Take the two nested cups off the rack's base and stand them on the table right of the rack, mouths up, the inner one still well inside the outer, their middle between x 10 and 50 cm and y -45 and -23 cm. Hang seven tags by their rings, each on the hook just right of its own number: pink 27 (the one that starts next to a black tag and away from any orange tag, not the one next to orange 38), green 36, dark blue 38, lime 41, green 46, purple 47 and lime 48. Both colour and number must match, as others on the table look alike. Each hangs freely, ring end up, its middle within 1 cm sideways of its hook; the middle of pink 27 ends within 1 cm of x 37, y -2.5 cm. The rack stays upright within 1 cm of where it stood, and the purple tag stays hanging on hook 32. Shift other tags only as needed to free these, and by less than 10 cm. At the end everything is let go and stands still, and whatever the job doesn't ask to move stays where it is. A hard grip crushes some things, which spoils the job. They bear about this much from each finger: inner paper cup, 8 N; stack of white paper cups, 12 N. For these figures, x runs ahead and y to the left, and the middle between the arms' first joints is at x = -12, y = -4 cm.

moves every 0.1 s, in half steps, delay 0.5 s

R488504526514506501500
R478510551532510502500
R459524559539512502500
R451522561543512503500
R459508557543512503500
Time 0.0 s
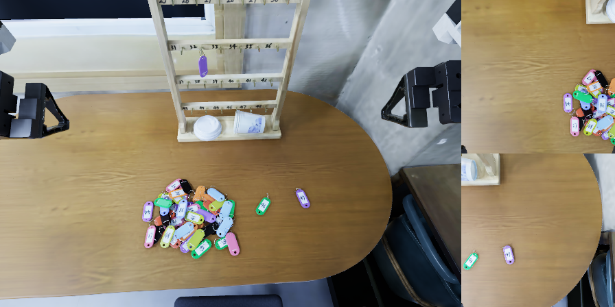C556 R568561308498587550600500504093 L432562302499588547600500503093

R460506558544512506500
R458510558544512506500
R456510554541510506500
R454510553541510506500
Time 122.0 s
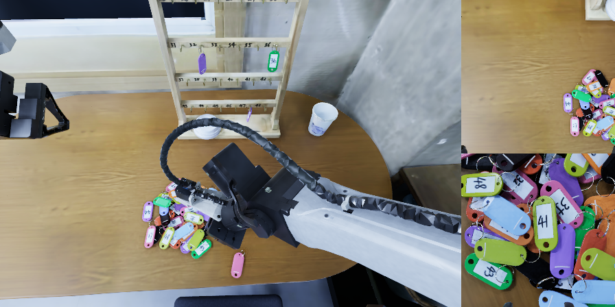C556 R492624289456589515536502593033 L432562302499588547600500503093

R498494503
R496494502
hold
hold
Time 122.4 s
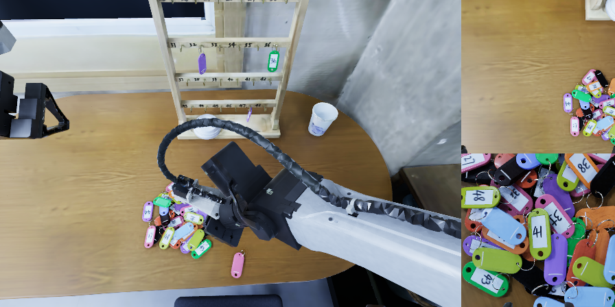C556 R492623290456588517536500593033 L432562302499588547600500503093

R502504497
R502504497
R502504497
R502504497
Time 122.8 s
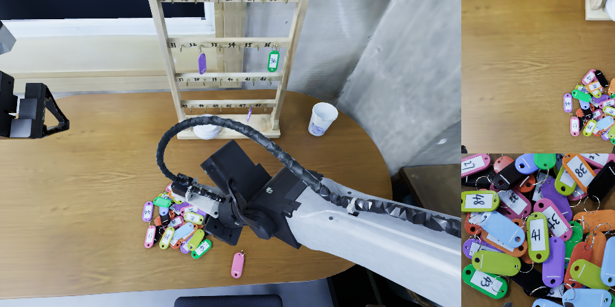C556 R491622291455588518536499593033 L432562302499588547600500503093

R501504498
hold
hold
R496504515515500497500
R490506530530500490500
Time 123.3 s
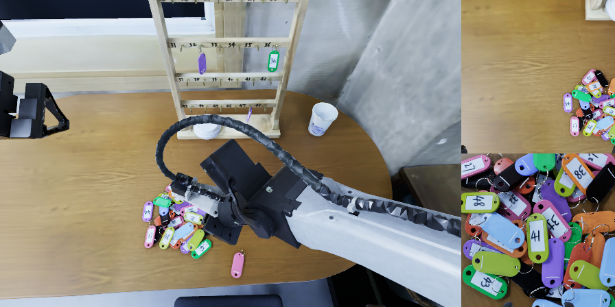C556 R491622291455588518536500593033 L432562302499588547600500503093

R479510537544498486500
R475520539549496482500
R477528540553494478500
R479532540554494476500
R484532531547494478500
R488530526538496484500
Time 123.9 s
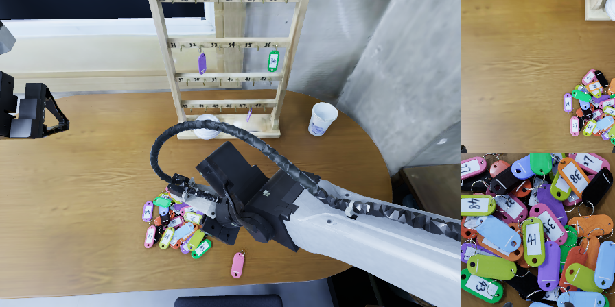C556 R489622292457587526535490593033 L432562302499588547600500503093

R493524519530496488500
R499524514519498492500
R503524510512498494500
R508526506505500496500
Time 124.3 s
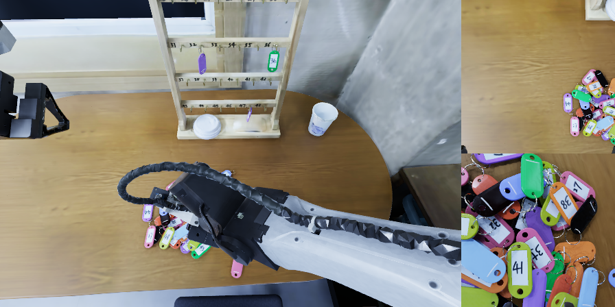C556 R484626295464583542527466590033 L432562302499588547600500503093

R509530502
R512532501502500494500
R512532501502500494500
R510528500502500494500
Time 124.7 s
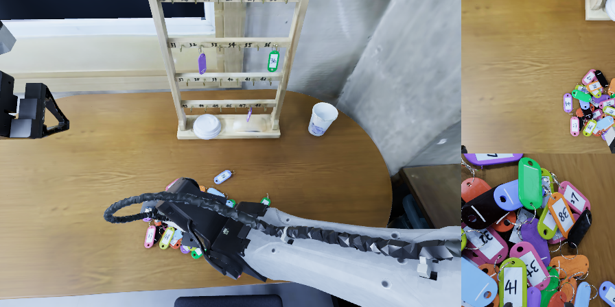C556 R482628297466580550524457587033 L432562302499588547600500503093

R510522500
R509518502
R509518502
R510518500
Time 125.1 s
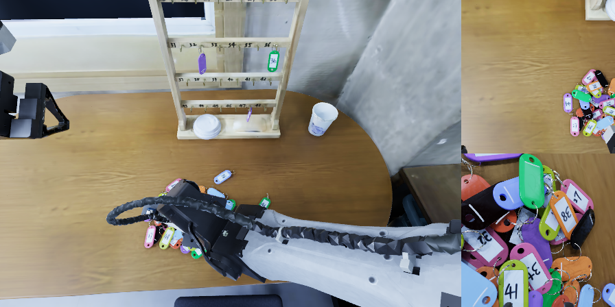C556 R482629297466580550524456587033 L432562302499588547600500503093

R510518500
R510516500
R504508501
hold
hold
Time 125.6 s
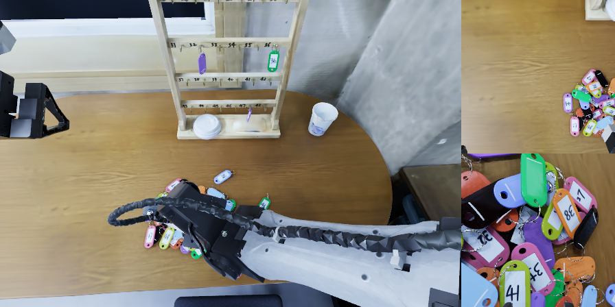C556 R482631297467580550524456586033 L432562302499588547600500503093

hold
hold
hold
R500506493497500500500
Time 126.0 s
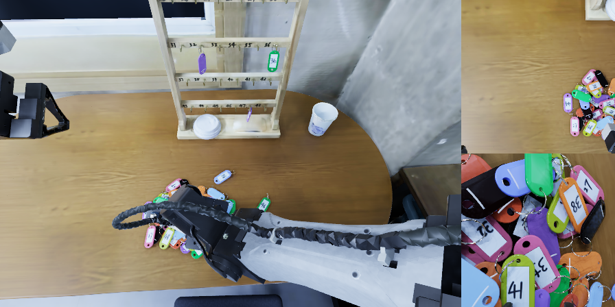C556 R483633297468580550524455586033 L432562302499588547600500503093

R498508486
R497512480486500502500
R497514480478500506500
R499512484475502506500
R498510486473502509500
R497506490470504510500
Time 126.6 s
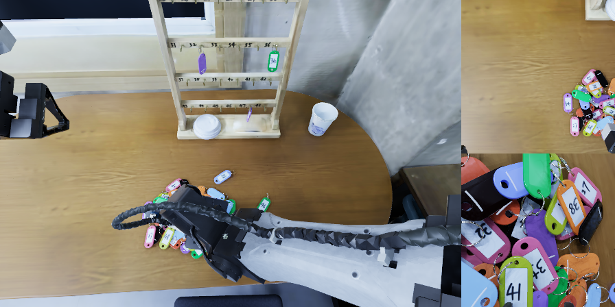C556 R483633297468580551523455586033 L432562302499588547600500503093

R496504495467504510500
R496504495468504508500
R498504499473504509500
R499506502477504507500
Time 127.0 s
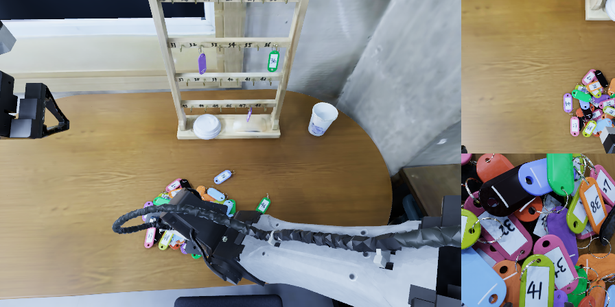C556 R483635294466583545522461589033 L432562302499588547600500503093

R500504500482504504500
R500504500486504502500
R502504497489504501500
R504504495489504501500
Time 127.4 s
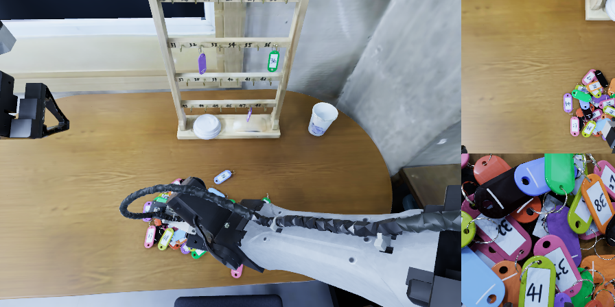C556 R483635294464585537525470592033 L432562302499588547600500503093

R502502497489504501500
R504504495489504501500
R501502496490502500500
R501502496493500500500
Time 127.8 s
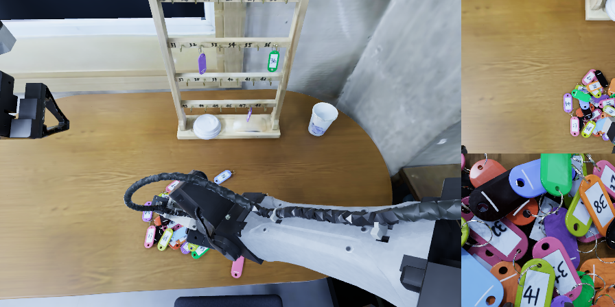C556 R482635295462586534526475593033 L432562302499588547600500503093

R501502496
R502502497
hold
hold
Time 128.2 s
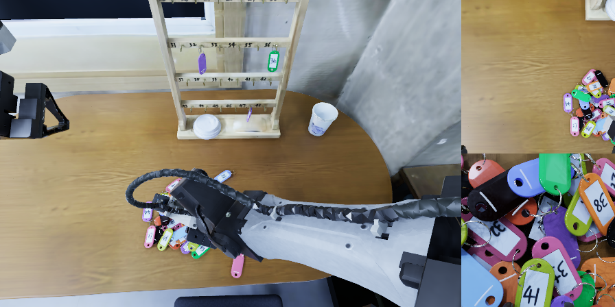C556 R482635295462587532528478594033 L433562302499588547600500503093

hold
R501500498501500498495
R501502498501500498495
R503500500501500498492
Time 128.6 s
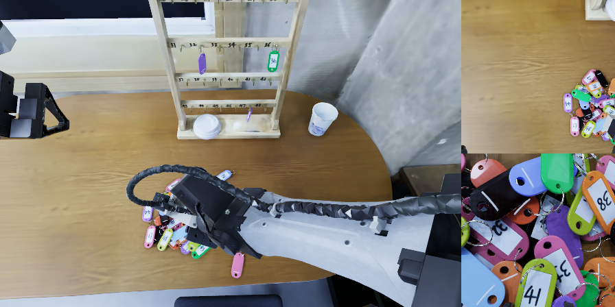C556 R482635294462587530527480594033 L433562302499588547600500503093

R502500501501500498492
R502500501501500498492
R500500500501500498492
R500500500503500500492
R500500503503500500492
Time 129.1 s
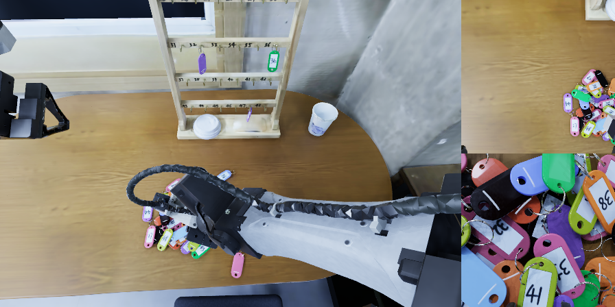C556 R483636294462588530527480594027 L433562302499588547600500503093

R502500504503502500495
R500500503503502500506
hold
hold
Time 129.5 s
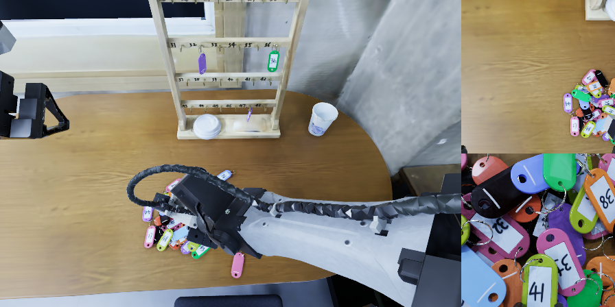C556 R483636294462588529527480594021 L433562302499588547600500503093

hold
hold
R505478496498500499500
R512456491495500494500
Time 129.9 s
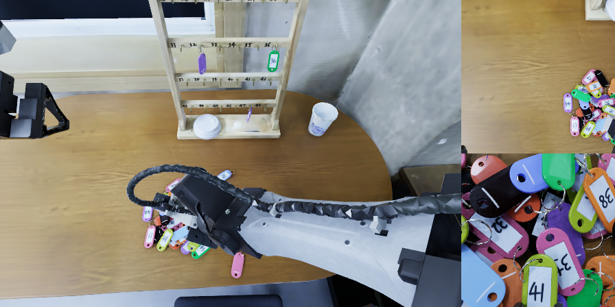C556 R483636294463588530528480594021 L433562302499588547600500503093

R523442493502504484500
R527428501510510477500
R527434501518512471500
R530448498521514463500
R537462491519516456500
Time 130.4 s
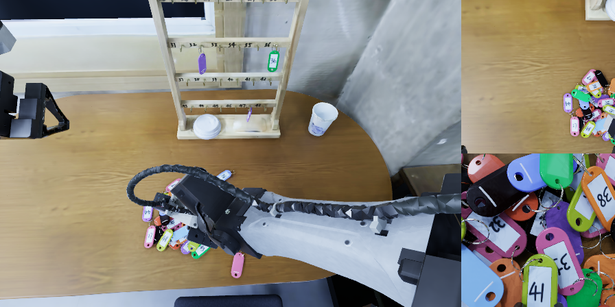C556 R484636294464588530528480594021 L433562302499588547600500503093

R544468489517518452500
R547474491513522450500
R551478489509524449500
R546484493507520462500
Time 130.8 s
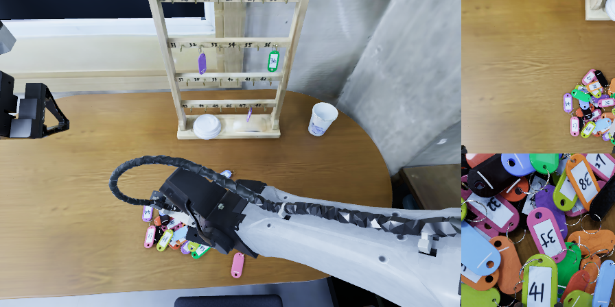C556 R487628293478591535527471592021 L433562302499588547600500503093

R543480490503520467500
R540480491500520470500
R530478490499520472500
R525482491500514477500
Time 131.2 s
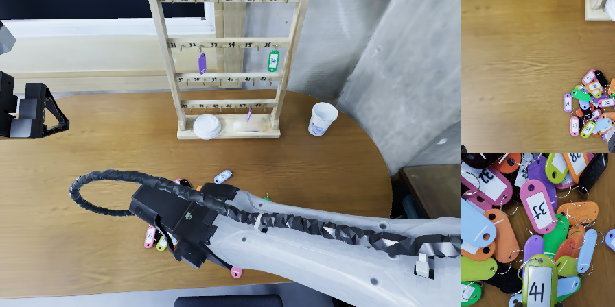C556 R491625291502591542526459587021 L433562302499588547600500503093

R529482489496516479500
R530482488493520480500
R527480488493524480500
R524484488493520482500
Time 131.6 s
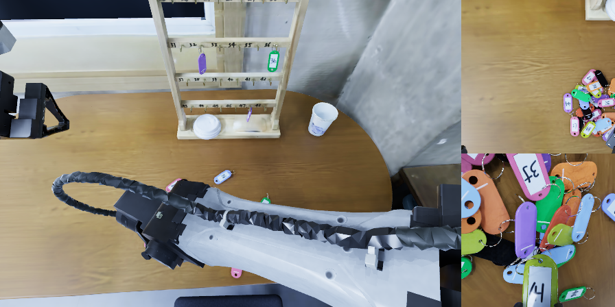C556 R495623290518589542527455585021 L433562302499588547600500503093

R524486488493514487500
R520488490495508491500
R515488494495506494500
R509490495496504495500
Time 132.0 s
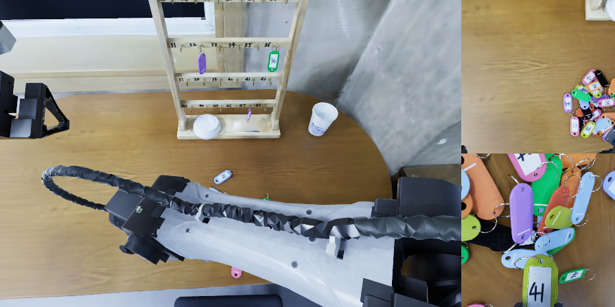C556 R497622289529588538531454583021 L433562302499588547600500503093

R507490498
R505494496
R505496496
R502500497
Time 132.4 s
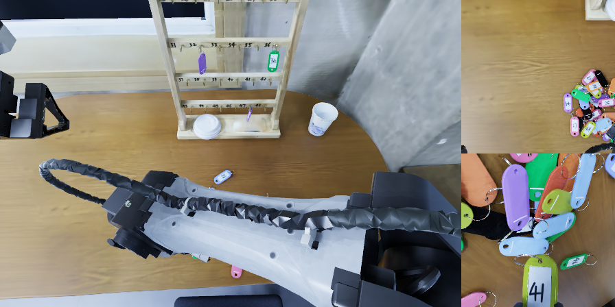C556 R499621288535587535533453582021 L433562302499588547600500503093

hold
hold
hold
hold
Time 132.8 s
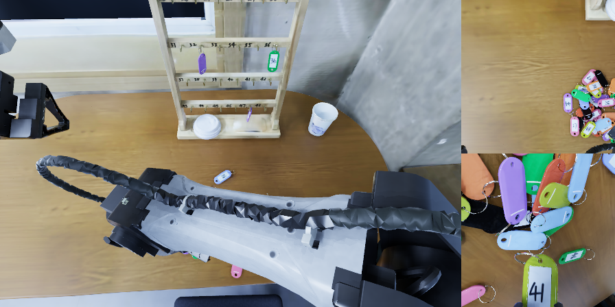C556 R500620287537587534533454582021 L433562302499588547600500503093

hold
hold
R502498497493512500500
R507496490485524496500
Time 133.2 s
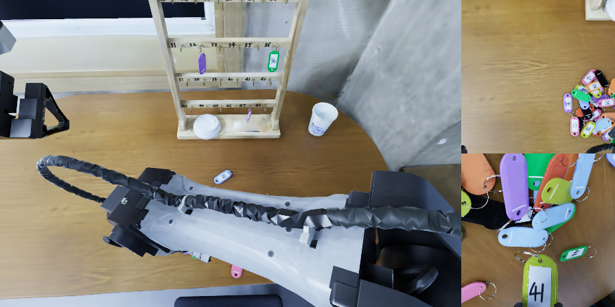C556 R500620287537587533533454583021 L433562302499588547600500503093

R513494487476536494500
R524494486473542492500
R529494482470544497500
R530494478469544501500
R526494477468544506500
R520494477467544507500
R516496479467544510500
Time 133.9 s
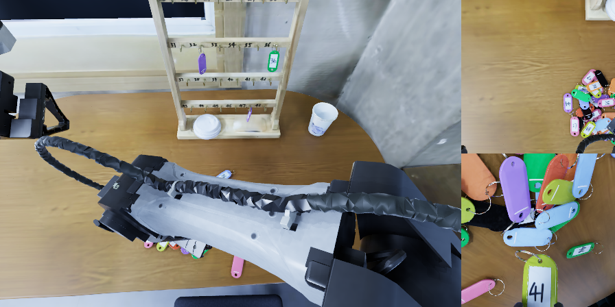C556 R499620287540588524542459581021 L433562302499588547600500503093

R513496480466544512500
R513496480467544513500
R509494482468544516500
R506494482469542517500
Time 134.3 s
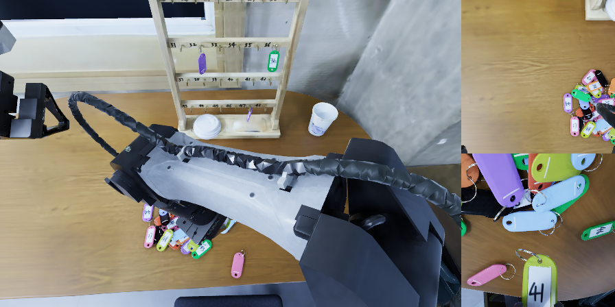C556 R502619286540592500563473573021 L433562302499588547600500503093

R505494484470542520500
R504492485470542520500
R504492485469542521500
R504490485470542522500
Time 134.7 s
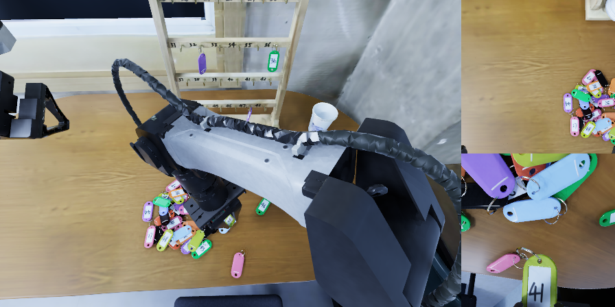C556 R504618286532593481578485561021 L433562302499588547600500503093

R505490484470542522500
R504490485472542524500
R500486490473544525500
R496484495476544527500
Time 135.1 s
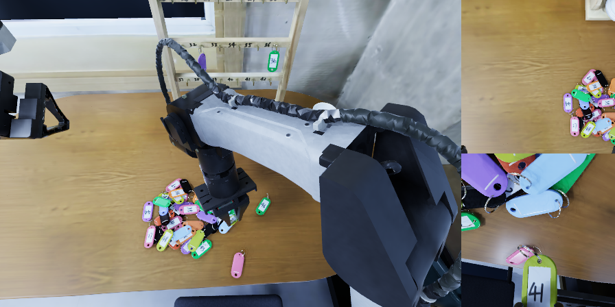C556 R504618286517592464590500543021 L433562302499588547600500503093

R496480499481544528500
R495478504484546528500
R493474510488546529500
R493470519491548528500
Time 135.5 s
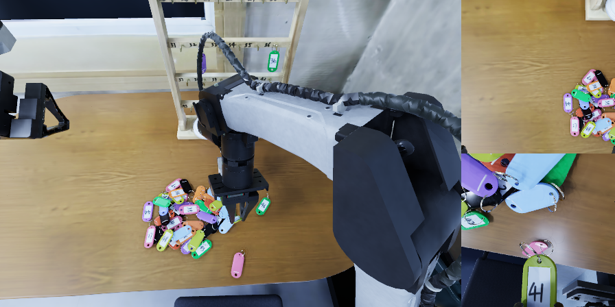C556 R506618286497586449597514518020 L433562302499588547600500503093

R495470526495550526500
R498468542507550520500
R504468554517548513500
R503462565531540506500
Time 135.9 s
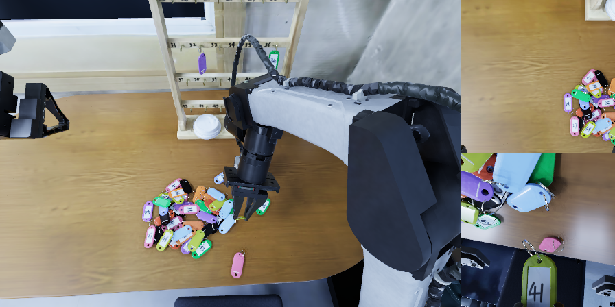C556 R507618288476579443597524493020 L433562302499588547600500503093

R505460572541532499500
R503460571548524494500
R505460575553520490500
R506456578559516490500
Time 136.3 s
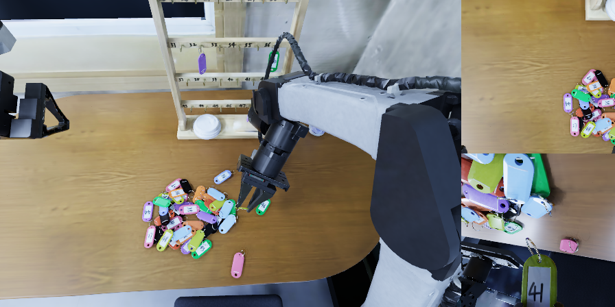C556 R508616293459576450591530471020 L433562302499588547600500503093

R505454582561516489500
R505452582563516490500
R500452581565514492500
R500452578565514494500
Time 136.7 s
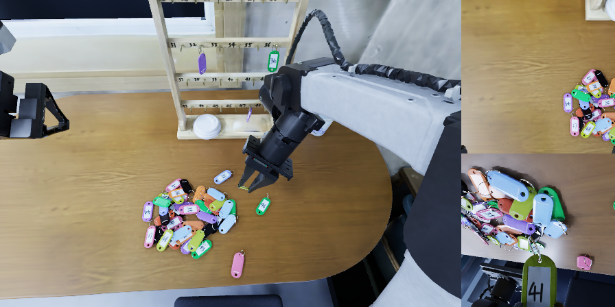C556 R509611304454585474586535463020 L433562302499588547600500503093

R501454577565514494500
R503452575565516494500
R503448578566516496500
R500442578568516500500
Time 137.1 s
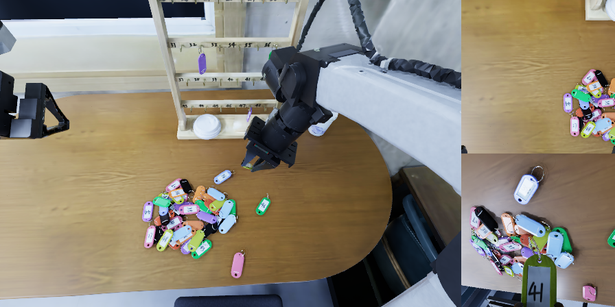C556 R511606313457590496585539465020 L433562302499588547600500503093

R502438580570518501500
R500432578572518502500
R499428580573518501500
R500422578574520502500
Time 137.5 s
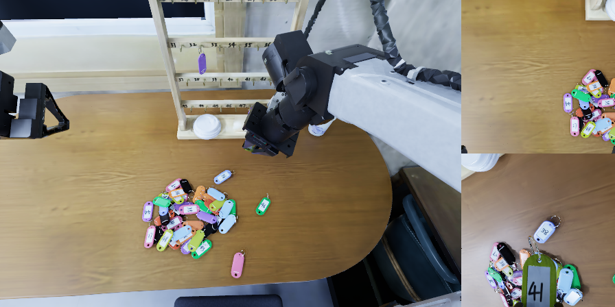C556 R511601323462589525585544470020 L433562302499588547600500503093

R503418578574522502500
R503428565567520501500
R502436557562516502500
R499442540548512504500
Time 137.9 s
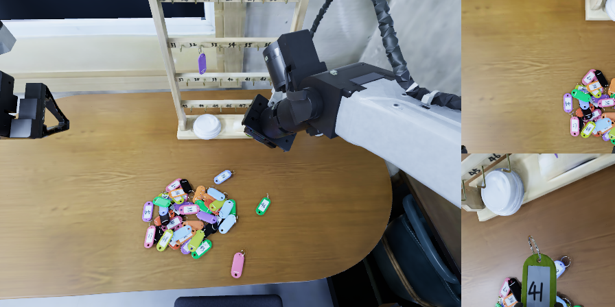C556 R512598331467581549584549476020 L433562302499588547600500503093

R500444530538508504500
R499442522529504505500
R498450516525502504500
R497454510522500504500
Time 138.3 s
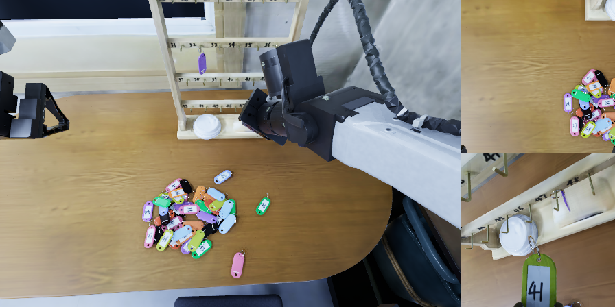C556 R513596338473569567584551481020 L433562302499588547600500503093

R497456510522500504500
R497460508519500505500
R497470508514500501500
R496484505507498500500
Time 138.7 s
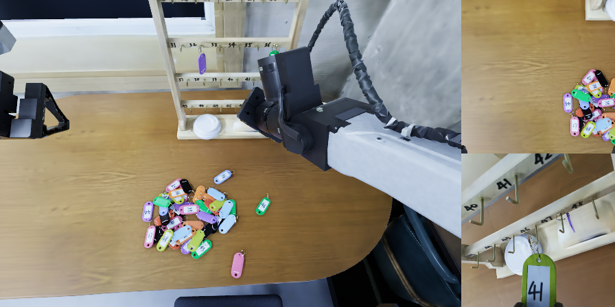C556 R513594342476563574583553482020 L433562302499588547600500503093

R498496503
hold
hold
R500504500
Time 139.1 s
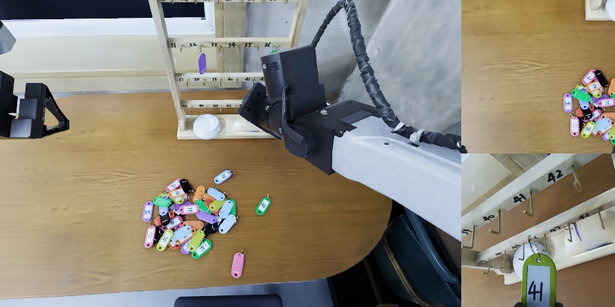C556 R513589343475556579582555486020 L433562302499588547600500503093

R500504500
hold
hold
hold
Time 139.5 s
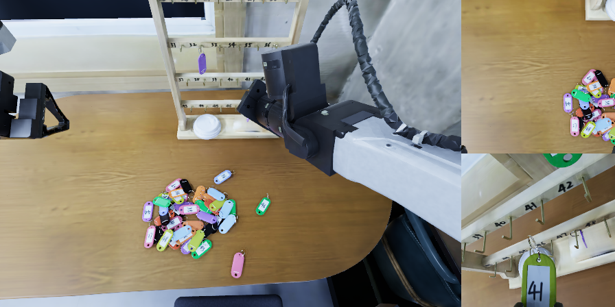C556 R513588343475555580582555488020 L433562302499588547600500503093

hold
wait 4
R501498508
R502494517
R503490522
